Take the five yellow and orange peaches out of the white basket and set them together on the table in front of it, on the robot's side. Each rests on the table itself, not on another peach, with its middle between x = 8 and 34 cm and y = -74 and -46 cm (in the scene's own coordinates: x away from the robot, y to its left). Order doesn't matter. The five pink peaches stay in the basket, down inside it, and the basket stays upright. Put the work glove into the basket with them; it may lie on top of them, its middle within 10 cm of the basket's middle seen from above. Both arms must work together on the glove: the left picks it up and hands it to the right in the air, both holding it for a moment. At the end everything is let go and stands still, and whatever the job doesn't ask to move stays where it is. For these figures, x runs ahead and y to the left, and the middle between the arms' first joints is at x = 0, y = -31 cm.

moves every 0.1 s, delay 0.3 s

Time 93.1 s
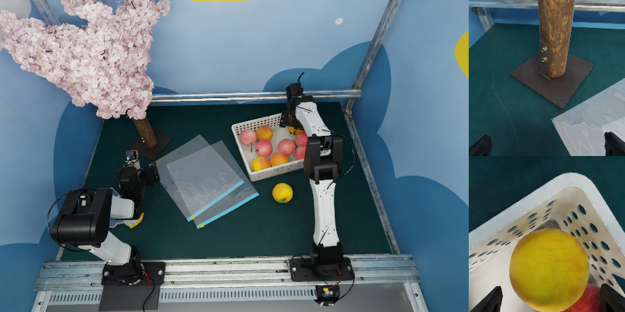C555 R563727445518590539596493471082 L409722396486539591599499516092

R500515512
R498511508
R497509505
R497508504
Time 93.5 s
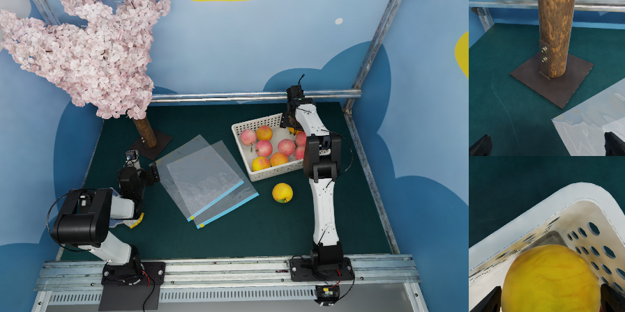C555 R564732448518590540596494471082 L409722396486539591599499516092

R497508504
R497508504
R498508503
R498508503
R498508503
R497508503
R497508503
R498508503
R498507503
R498507503
R498507503500500501495
R498507503500500501495
R498507502499500502490
R497507501499499502490
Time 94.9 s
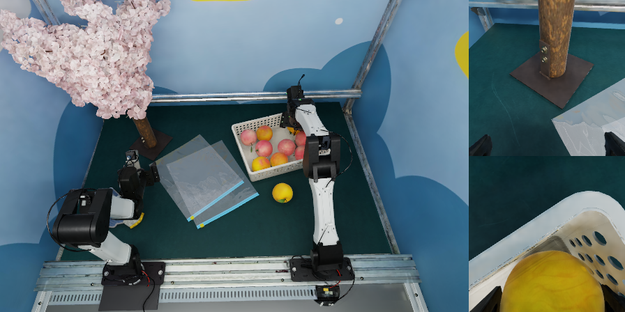C555 R564732449518589541596494472080 L409722396486539591599499516092

R497506500499499502490
R497506500499500501490
R497506500499500501490
R497506500499500501495
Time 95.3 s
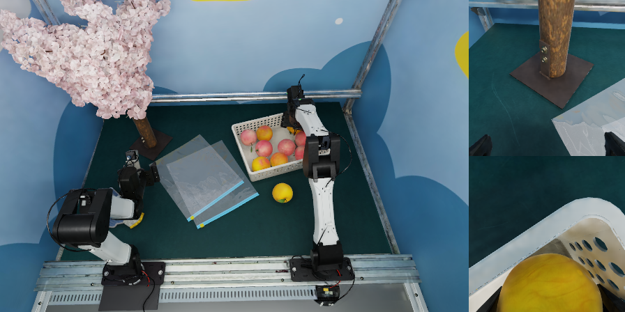C555 R565732450518589541596494472074 L409722396486539591599499516092

R497506500499500501495
R495492498499500501495
R493479497499499501505
R492461496501499501500
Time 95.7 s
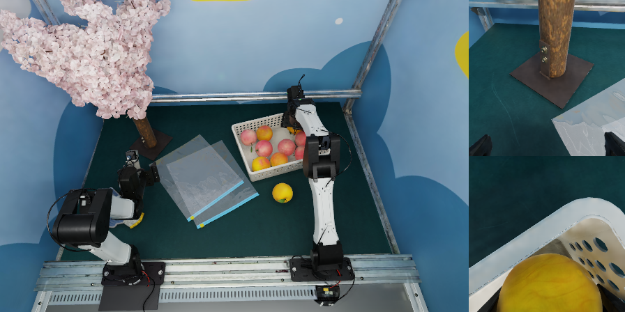C555 R565732450518589541596494472073 L409722396486539591599499516092

R491448495502499501500
R492440488504500501500
R492431483506500501500
R493435464505500501500
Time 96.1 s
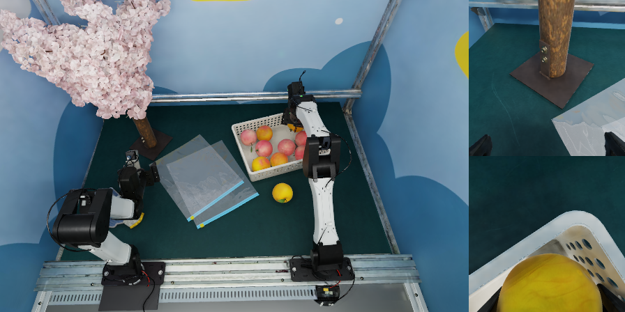C555 R565727450518589542596494472073 L409722396486539591599499516092

R493436450505500501500
R497445436505500501500
R501451437508500502500
R511466435509499502500
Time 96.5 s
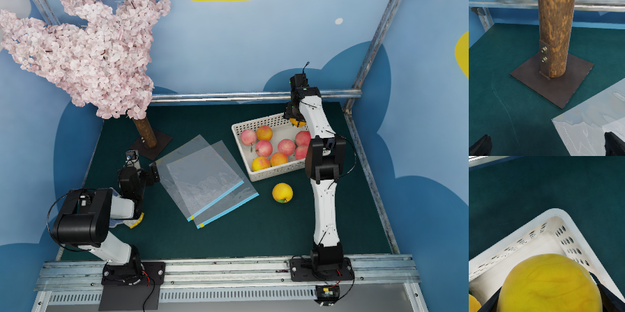C555 R565714443517589542596495472073 L409722396486539591599499516092

R518476435509499502500
R524483434509498502500
R528484435510498501500
R526485435510496501500
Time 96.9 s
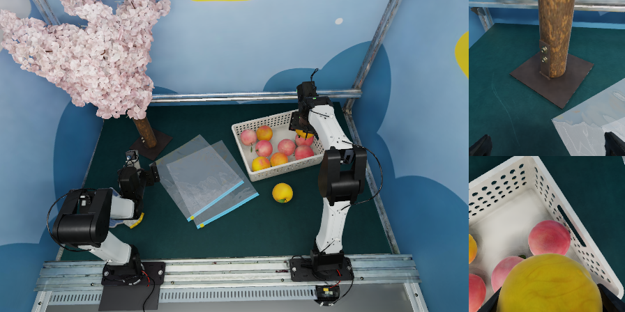C555 R567704416517589542596495472073 L409722396486539591599499516092

R524486434510495501500
R522496438509495501500
R520507440508494501500
R512530459506494501500
